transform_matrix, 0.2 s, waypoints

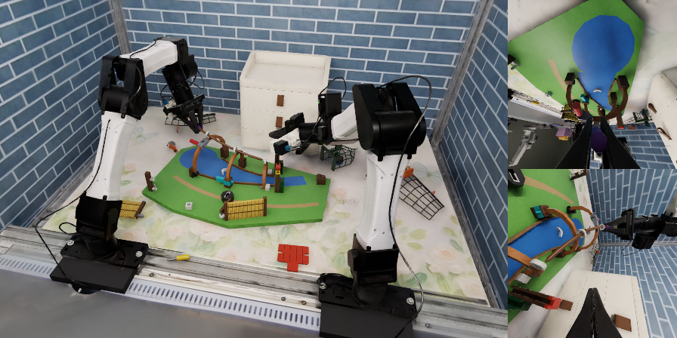R 386 -42 160, 27 91 -32, 19 27 94, 0. L 399 195 144, -19 -39 -90, 90 -44 1, 12. Camera -467 -153 704, 77 15 -62, 20 -98 0
right matrix: -0.944 0.191 0.268 0.386 0.314 0.272 0.910 -0.042 0.101 0.943 -0.317 0.160; gripper: 0.000
left matrix: 0.403 0.896 -0.187 0.399 0.807 -0.444 -0.389 0.195 -0.432 0.006 -0.902 0.144; gripper: 0.012

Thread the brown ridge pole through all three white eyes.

right matrix: -0.944 0.190 0.269 0.387 0.314 0.273 0.909 -0.041 0.100 0.943 -0.318 0.160
left matrix: 0.408 0.894 -0.186 0.399 0.804 -0.448 -0.390 0.192 -0.432 0.010 -0.902 0.143; gripper: 0.000
